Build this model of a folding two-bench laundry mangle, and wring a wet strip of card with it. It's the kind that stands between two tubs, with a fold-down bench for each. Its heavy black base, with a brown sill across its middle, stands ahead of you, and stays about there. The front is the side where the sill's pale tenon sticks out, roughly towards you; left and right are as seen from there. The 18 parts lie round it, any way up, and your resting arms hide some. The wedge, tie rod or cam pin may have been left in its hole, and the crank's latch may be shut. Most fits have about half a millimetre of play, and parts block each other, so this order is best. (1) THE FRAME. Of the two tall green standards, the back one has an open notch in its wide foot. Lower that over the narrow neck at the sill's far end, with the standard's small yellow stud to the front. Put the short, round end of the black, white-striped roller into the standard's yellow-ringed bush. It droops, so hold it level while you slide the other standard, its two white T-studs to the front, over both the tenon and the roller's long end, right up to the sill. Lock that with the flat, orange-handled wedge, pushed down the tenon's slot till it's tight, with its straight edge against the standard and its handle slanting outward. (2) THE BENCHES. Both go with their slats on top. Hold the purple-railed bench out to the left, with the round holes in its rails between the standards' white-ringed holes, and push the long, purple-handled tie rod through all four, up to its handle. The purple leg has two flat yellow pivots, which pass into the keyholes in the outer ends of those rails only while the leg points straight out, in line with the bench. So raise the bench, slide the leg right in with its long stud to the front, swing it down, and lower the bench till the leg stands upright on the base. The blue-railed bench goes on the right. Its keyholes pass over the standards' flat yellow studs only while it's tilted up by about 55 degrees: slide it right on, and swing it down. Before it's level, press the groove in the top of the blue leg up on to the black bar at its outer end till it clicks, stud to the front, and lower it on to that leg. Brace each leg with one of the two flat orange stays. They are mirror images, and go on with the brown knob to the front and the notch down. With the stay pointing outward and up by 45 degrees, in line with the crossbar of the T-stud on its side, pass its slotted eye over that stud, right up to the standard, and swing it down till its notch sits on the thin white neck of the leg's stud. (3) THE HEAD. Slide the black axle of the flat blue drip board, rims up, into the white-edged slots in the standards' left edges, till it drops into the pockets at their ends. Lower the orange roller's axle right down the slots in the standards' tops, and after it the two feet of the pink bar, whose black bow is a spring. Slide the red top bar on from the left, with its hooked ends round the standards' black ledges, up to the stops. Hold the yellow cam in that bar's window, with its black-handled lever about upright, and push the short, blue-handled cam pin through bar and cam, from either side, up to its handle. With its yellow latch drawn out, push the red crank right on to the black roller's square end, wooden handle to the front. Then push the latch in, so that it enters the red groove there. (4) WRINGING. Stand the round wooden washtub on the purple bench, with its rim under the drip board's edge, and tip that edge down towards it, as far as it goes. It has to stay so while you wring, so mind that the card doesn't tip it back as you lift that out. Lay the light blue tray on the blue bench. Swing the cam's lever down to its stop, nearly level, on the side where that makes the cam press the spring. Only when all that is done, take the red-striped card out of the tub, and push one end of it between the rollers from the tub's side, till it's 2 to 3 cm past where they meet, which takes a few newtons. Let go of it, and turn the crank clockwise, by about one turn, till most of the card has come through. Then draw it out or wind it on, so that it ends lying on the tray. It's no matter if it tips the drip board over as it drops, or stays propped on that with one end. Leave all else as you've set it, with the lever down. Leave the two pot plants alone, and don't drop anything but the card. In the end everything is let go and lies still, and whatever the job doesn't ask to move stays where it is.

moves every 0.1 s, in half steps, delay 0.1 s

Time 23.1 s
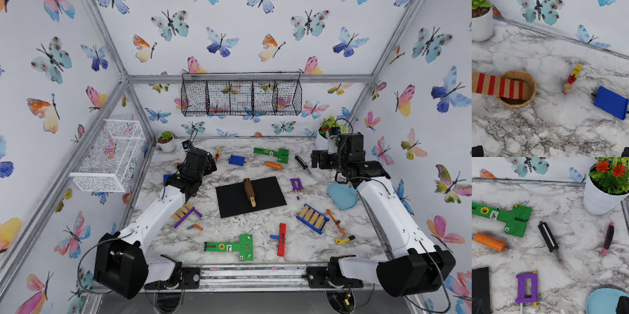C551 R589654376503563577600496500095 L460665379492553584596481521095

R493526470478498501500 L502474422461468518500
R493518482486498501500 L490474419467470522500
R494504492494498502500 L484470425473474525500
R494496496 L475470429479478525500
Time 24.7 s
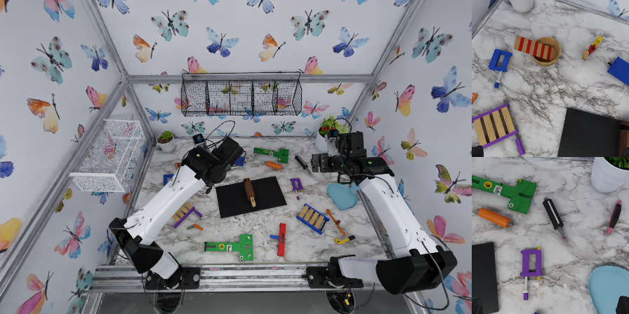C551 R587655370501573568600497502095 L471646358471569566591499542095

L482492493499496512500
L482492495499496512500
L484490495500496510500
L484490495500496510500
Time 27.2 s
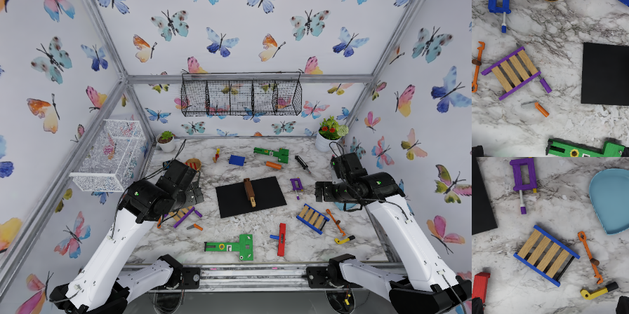C551 R587665337508591541599496491095 L456652329499585552596486524095

R529528437479510487500 L520528451489526479500
R525524447483508487500 L518522465493520484500
R520520459486506489500 L519518471495518484500
R519518469488504489500 L517516473495516486500
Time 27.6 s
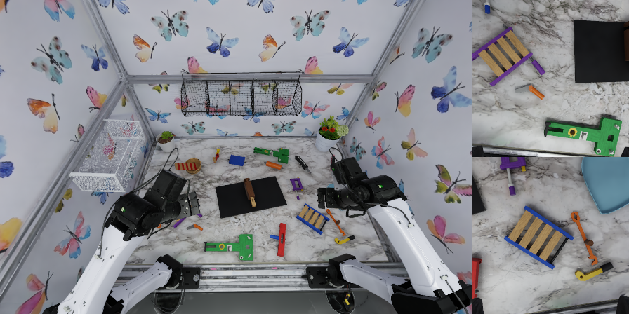C551 R588666331511593536599493488095 L456654323510586549596480517095

R519516475488504491500 L517516475495516486500
R517516477490502492500 L517514477497516486500
R517516477490502492500 L515514477497516488500
R517516479490502492500 L517514477497514488500
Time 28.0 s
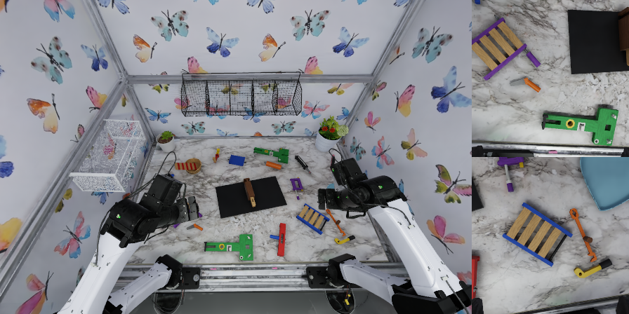C551 R589666330511593535599493487095 L456656320515587548596476513095

R515512481492502492500 L517512479499514488500
R511506486494502494500 L515510485498510490500
R506502492 L515508489498510490500
R502502498 L514506493498508492500
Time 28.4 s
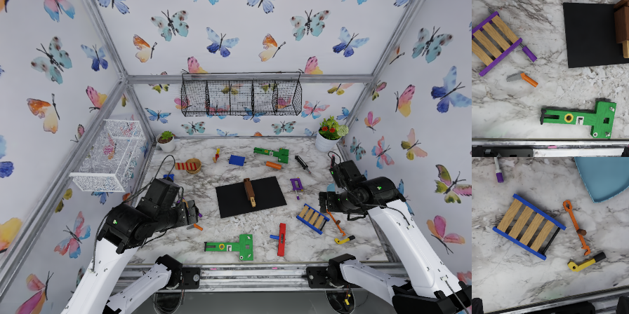C551 R591668327515594531598488487095 L457657317519586547596473510095

R500500500 L512508495498508492500
L512508495498508494500
L512506495498508494500
L512502497500506494500
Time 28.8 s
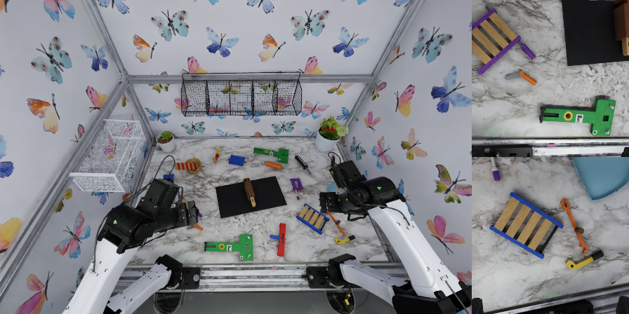C551 R591668327516594530598488486095 L457657317520587546596473510095

L508500498502504494500
L506500500
L504498502
L502498504
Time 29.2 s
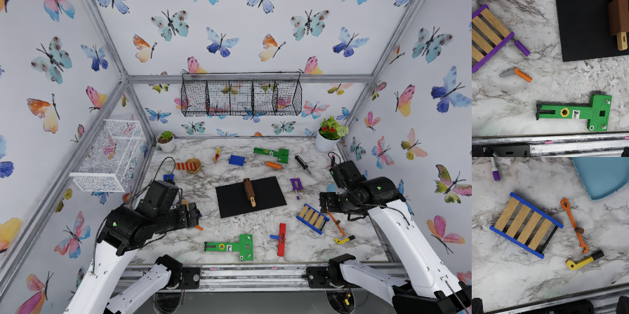C551 R591668327516594530598488486095 L458658316524586545595470507095

L500498504
hold
hold
hold
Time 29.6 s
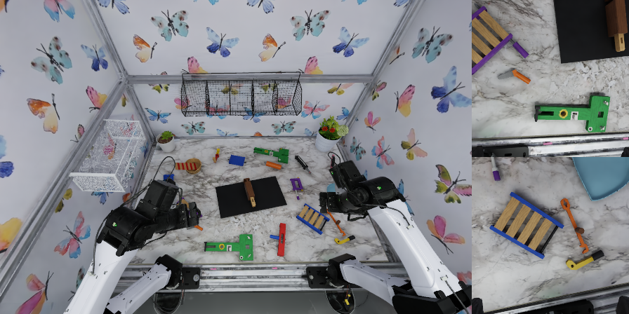C551 R591668327516594530598488486095 L458657316524586545595470507095

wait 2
R491496530506502504500
R483494559512502507500
R479490569514502507500
R474488585518504509489
R472488591518504509489
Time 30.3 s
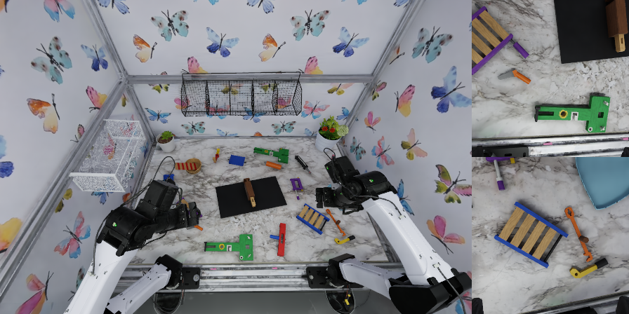C551 R589669333516594530598488486093 L458657316524586545595470507095

R469488599518504509494
R476488577514502509500
R476492577514502509500
R476494581516504509500
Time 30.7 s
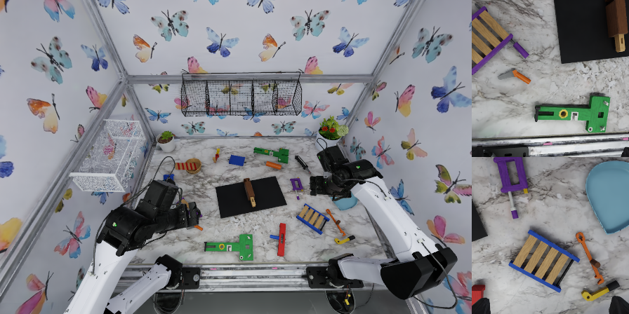C551 R585670345515593534598490484085 L458657316524586545595470507095

R470498595516504511500
R474498575514502509500
R474500577514502509500
R474500581516502511500
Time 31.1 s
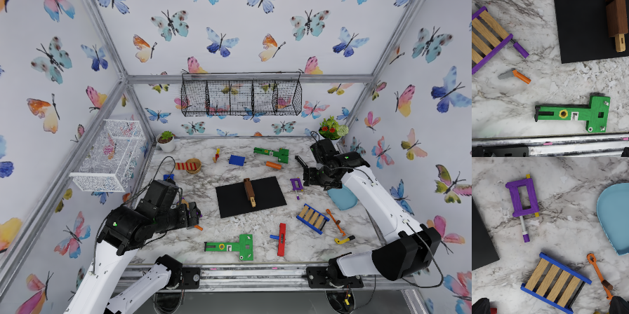C551 R582672356514592536598492483085 L458658316524586545595470507095

R471504597516504511500
R476504577514502511500
R474506577514502511500
R474508581514502511500
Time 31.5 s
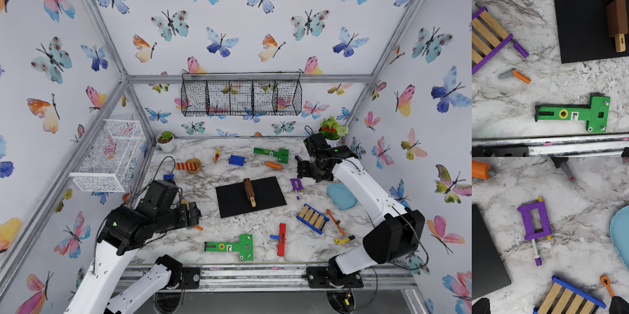C551 R579675367513591539598494482085 L458658316524586545595470507095

R472512595516502511500
R476510577514502509500
R478514575514502509500
R476512581516502511500
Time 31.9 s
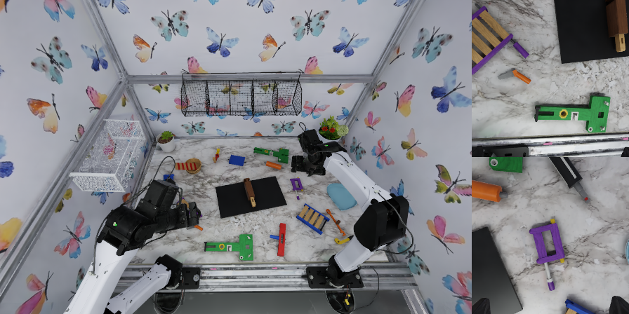C551 R576679377512591541598496481085 L458658316524586545595470507095

R474520595516502511500
R478516575512502511500
R481520573512502511500
R480520577514502511500
